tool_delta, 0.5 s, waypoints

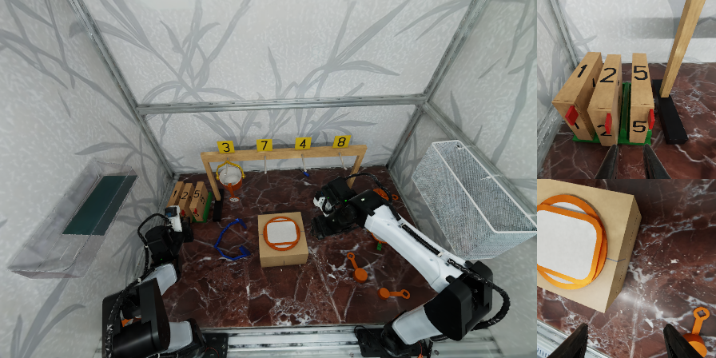R 160 691 354, -29 94 18, 92 22 32, 63. L -349 743 437, -2 34 94, 100 -2 3, 23. Camera 869, -2 76 65, 100 3 0

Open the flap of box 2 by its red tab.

R500500500500500500501 L498473497495490504499
